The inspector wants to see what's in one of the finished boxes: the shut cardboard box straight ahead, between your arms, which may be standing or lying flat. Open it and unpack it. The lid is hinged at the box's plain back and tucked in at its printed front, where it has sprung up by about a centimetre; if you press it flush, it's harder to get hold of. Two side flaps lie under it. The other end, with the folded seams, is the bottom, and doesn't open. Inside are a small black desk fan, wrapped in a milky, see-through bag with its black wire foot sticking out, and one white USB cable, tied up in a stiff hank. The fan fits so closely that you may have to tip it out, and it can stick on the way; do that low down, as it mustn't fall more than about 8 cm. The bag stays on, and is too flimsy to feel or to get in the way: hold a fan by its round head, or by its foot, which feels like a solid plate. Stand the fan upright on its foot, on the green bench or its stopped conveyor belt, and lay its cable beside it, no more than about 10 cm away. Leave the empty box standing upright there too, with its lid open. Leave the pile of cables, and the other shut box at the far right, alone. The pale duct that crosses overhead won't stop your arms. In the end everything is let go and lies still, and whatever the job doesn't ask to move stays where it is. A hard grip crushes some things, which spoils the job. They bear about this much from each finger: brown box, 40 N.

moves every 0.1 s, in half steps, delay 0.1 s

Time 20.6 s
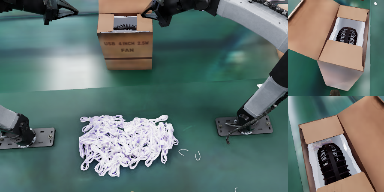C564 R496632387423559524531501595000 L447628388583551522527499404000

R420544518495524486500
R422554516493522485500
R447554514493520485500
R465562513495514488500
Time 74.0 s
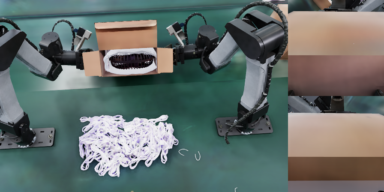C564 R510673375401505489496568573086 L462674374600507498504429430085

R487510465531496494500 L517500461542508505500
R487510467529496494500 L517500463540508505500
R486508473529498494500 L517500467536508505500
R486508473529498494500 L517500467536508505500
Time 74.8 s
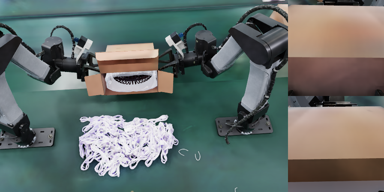C564 R510677368402513487495547588086 L462678367599514497505451413085

R486502477522500496500 L516494471530508502500
R485496483518500497500 L516490475526508502500
R485490489514500499500 L518484481520506500500
R486484495510502503500 L517478487516504497500
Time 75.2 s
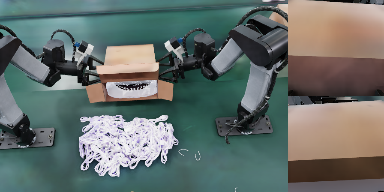C564 R510680365402517487495540592086 L462681365598518497505458409085

R486482497508502503500 L517476489514504497500
R486480497508502503500 L517474489512504497500
R484480499508502505500 L517474491512504495500
R484478499506502504500 L515474491512504495500
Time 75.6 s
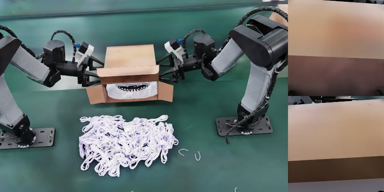C564 R510681365403518487495539592086 L462681364598518497505459409085

R484478499506502504500 L517472491512504495500
R484478499506502504500 L517472491512504495500
R484478499506502504500 L515472491512504495500
R484478501506502504500 L517472491512504495500
R484478499506502504500 L517472491512504495500
R484478499506502504500 L517472491512504495500
R484478501506502504500 L515472491512504495500
R484484527514502503500 L515478517520504496500
R484488553522502504500 L514484543528504498500
R482492577526500502500 L516486568532504501500
R480492593528500500500 L517488582534506501500
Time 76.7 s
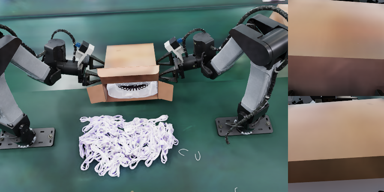C564 R510681368403519487495536593086 L462682367598519498505462408085

R478494591526498500500 L518490580532506503500
R477498584526496498500 L518492576530508502500
R476504576524494500500 L520496572528508500500
R476504572522494500500 L520496570528508500500
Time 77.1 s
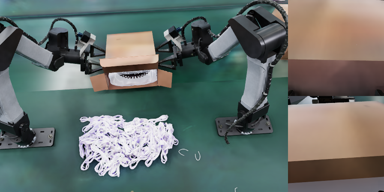C564 R510683384403521491497526597086 L462683382598522501507472404085

R474504570522492502500 L522498568528510498500
R472500570522492504500 L525496566528510498500
R473498564522490506500 L525494560528512496500
R472496550520486506500 L526492548526514496500
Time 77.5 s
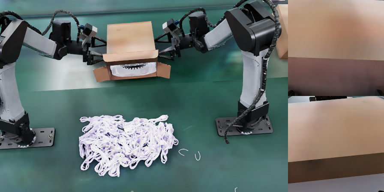C564 R510687398403523494498517599086 L461687396597524504508481402085

R471492536518484505500 L529490535522516496500
R473486516514486505500 L529484514518516496500
R473486508511486507500 L530482504514516495500
R473486506509486507500 L530482500513516493500
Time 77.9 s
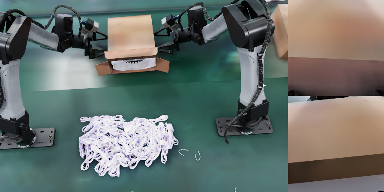C564 R510689406403524494496510599086 L461689404597525505508489401085

R473486510507486507500 L530482504513516493500
R473484510507486507500 L530482502513516493500
R473482506507486507500 L530480498511516493500
R474482504507486509500 L530480496511518493500
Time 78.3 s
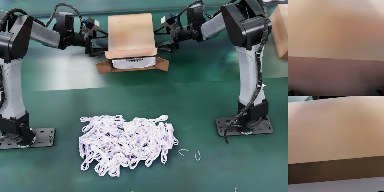C564 R510690409403525493494507600086 L461690408597525505507492401085

R474482504505488508500 L530480496511518493500
R474484502505488506500 L529482494511516493500
R474484496505488506500 L529482486509516493500
R473484490503488506500 L530482480507516493500
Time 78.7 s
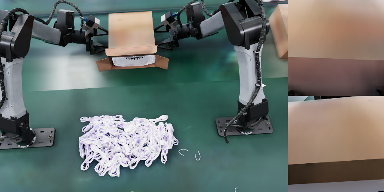C564 R509690412403525492493506600086 L461690411597525505507494400085

R475484488503490506500 L530482478507516493500
R475484486503490506500 L530482476507516493500
R473484486503490506500 L530482476507516493500
R475484486503490506500 L530482476507516493500
R475484488503490506500 L530482476507516493500
R475484486503490506500 L530482476507516493500
R475484486503490506500 L530482476507516493500
R475484486503490506500 L530482476507516493500
R475484486503490506500 L530482476507516493500
R475484486503490506500 L530482476507516493500
R475484486503490506500 L530482476507516493500
R500500500500500500500 L500500500500500500500
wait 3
R492498495502498502500 L509498493502504498500
R489498493502496504500 L515496487504508494500
R483498491503494506500 L520494482507512493500
R477498488505492506500 L526492476509516491500
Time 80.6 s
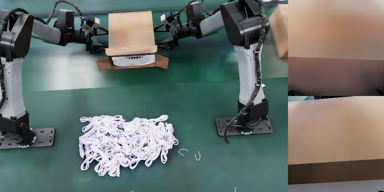C564 R509690412403525492493505600086 L461690411597525505507494400085

R479476482517492507500 L527470470519516492500
R480456476527492508500 L527450464531516493500
R481444466537490513500 L528438456541516489500
R483432458543490518500 L528424448545518484500
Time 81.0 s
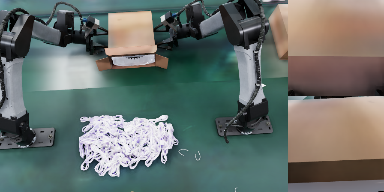C564 R509690412403524493493501600086 L461691411597525506507499400085

R485422459546488524500 L528412448552518478500
R485414461552488530500 L530402452558520473500
R485408461555486533500 L530396452563522471500
R488404457555484533500 L530392450565524471500
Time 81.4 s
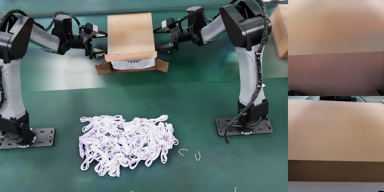C564 R509688407402520496493487599086 L461689406597521509507512401085

R488404453555482533500 L529390444565526471500
R486404447555480533500 L529390438564528473500
R489408441556480529500 L530392432564528475500
R489410435556480527500 L530396426564528479500
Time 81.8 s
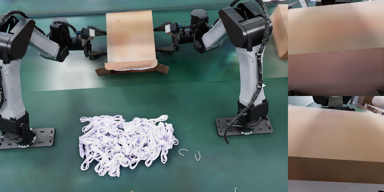C564 R509683404401511497493467594086 L461684402599512511507531405085

R490414431556480521500 L529400420566528483500
R490418427557482517500 L529404416567526489500
R489432441545484512500 L528416428555526490500
R491442443541486509500 L528426430553524492500
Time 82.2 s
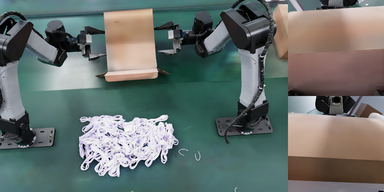C564 R509676398400506495493448585086 L462677396599507510505549413085

R490452445539486509500 L528436432549524494500
R491460441536488507500 L528442426547522496500
R488460453530488506500 L527444438541522495500
R488464457526490506500 L529448442537520495500
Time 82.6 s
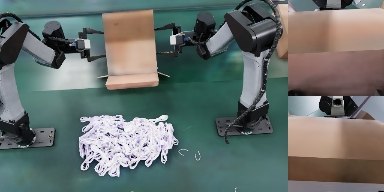C564 R510672393400505494492435576086 L462674392599506509504561421085

R489468459524490506500 L529452444535520495500
R490470455522492506500 L529452440533520495500
R490470455522492506500 L527452440533520495500
R488470457522492504500 L527454440533520495500
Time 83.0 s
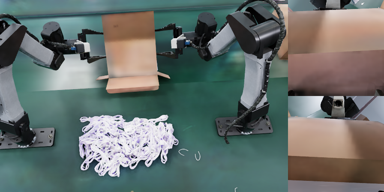C564 R510670391400505494492429570086 L462672390599506510503568427085

R487470461520492504500 L527456444531520494500
R487472467514492503500 L526458450526520496500
R488476471510492503500 L526460454522520496500
R488478473508492503500 L526462456518520496500
